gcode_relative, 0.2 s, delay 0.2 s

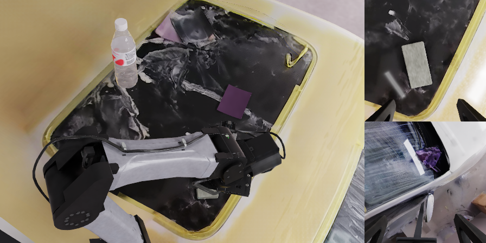R 276 -346 311, 47 2 -88, 3 -100 -1, 92. L 239 390 113, 16 42 -89, 88 -48 -7, 82. Camera 5 -6 886, 22 58 -78, 94 -35 0

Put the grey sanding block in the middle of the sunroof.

T2 G91 G1 X-0.1 Y2.6 Z-6.5 A0.2 B-0.1 C2.0 S81.5
